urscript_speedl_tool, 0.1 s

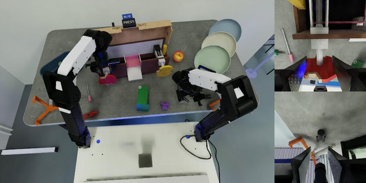R 357 760 385, 69 72 7, -9 -1 100, 33. L -177 672 478, -2 100 3, 98 1 18, 54. Camera 819, -1 88 47, 100 1 0

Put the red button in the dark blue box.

speedl(in_tool([0.000, 0.000, 0.000, 0.00, 0.00, 0.00]), a=5) # right
rq_move(156) # right
speedl(in_tool([-0.001, -0.001, 0.029, 0.00, 0.00, 0.00]), a=5) # left
rq_move(114) # left
